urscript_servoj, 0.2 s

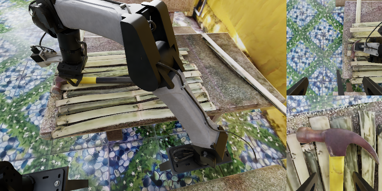R joints 47 141 133 -73 -7 -35, 331 133 60, -1 20 -98, 99 -13 -3, 62. L joints 13 77 98 -83 7 11, 279 307 299, 47 0 -88, 1 -100 0, 92. Camera -26 -19 458, 52 -17 -84, -18 -98 9
servoj([0.8260, 2.4632, 2.3263, -1.2814, -0.1305, -0.6053]) # right
rq_move(84) # right
servoj([0.2242, 1.3412, 1.7142, -1.4496, 0.1175, 0.1918]) # left
rq_move(0) # left

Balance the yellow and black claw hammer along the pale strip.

servoj([0.8202, 2.4932, 2.3057, -1.2500, -0.1175, -0.6043]) # right
